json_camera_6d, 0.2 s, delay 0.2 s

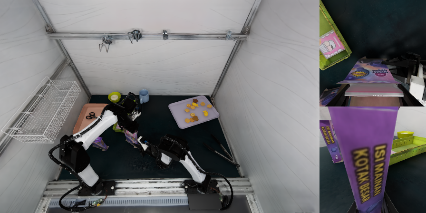R -158 254 926, -84 -35 41, 53 -63 56, 26. L -180 136 848, 10 48 87, 85 42 -33, 72. Camera 927, 1 -63 -78
{"right": {"position": [-0.158, 0.254, 0.926], "rotation": [-0.066, -0.694, -0.717, 0.534, -0.632, 0.562], "gripper": 0.026}, "left": {"position": [-0.180, 0.136, 0.848], "rotation": [0.524, -0.771, 0.363, 0.846, 0.420, -0.329], "gripper": 0.072}}

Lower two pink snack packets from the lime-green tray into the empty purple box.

{"right": {"position": [-0.157, 0.254, 0.927], "rotation": [-0.090, -0.684, -0.724, 0.531, -0.648, 0.546], "gripper": 0.021}, "left": {"position": [-0.178, 0.125, 0.838], "rotation": [0.508, -0.836, 0.205, 0.841, 0.430, -0.328], "gripper": 0.068}}
